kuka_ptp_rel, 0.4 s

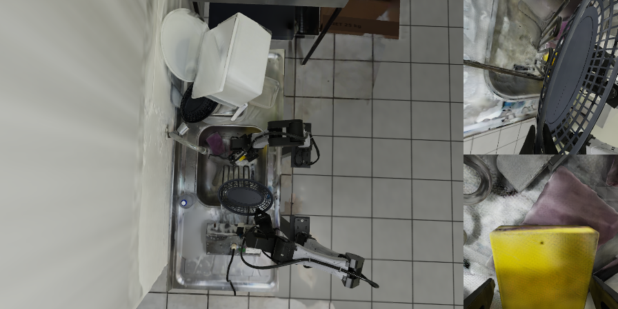R joints 5 113 40 -10 -3 -30, 278 -197 31, 12 7 -99, 57 -82 0, 90. L joints -12 65 51 -51 32 -39, 225 87 286, 24 -60 -77, 24 -73 64, 5. Camera 345 -62 1480, 0 -8 -100, -100 -4 0

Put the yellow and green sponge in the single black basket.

R: PTP_REL {A1 0.11, A2 0.56, A3 0.33, A4 -0.05, A5 0.01, A6 0.17}
R: GRIP(85.0)
L: GRIP(0.0)
